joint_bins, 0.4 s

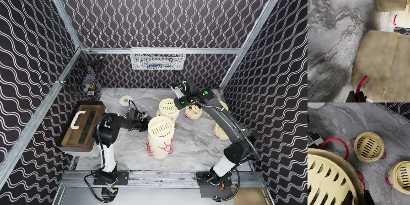R joints 32 97 105 -61 2 -1, 373 -88 274, 51 28 -81, 51 -86 2, 15. L joints -10 114 50 7 55 -40, 332 64 27, 8 -88 -48, 7 -47 88, 6. Camera -115 57 895, 62 0 -79, 0 -100 0

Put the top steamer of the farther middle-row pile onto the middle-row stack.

129 128 121 133 129 129 0 128 128 128 128 128 128 13
